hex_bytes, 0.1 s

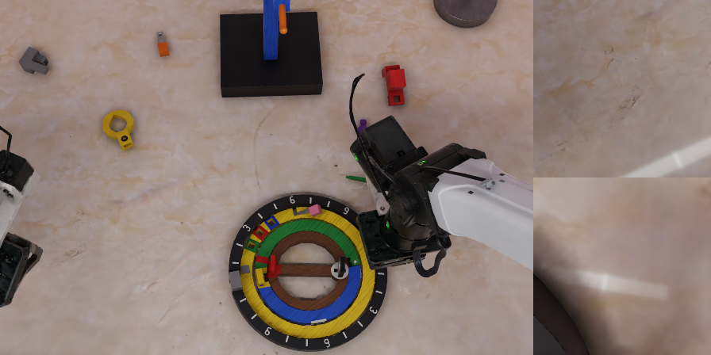R 168 828 241, -1 100 0, 98 1 21, 0. L -283 713 207, 18 91 38, 91 -1 -42, 31. Camera 845, 0 92 39, 100 0 0

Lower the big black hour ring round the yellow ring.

8057FF7FB800800800FFF800800800800800800AF4
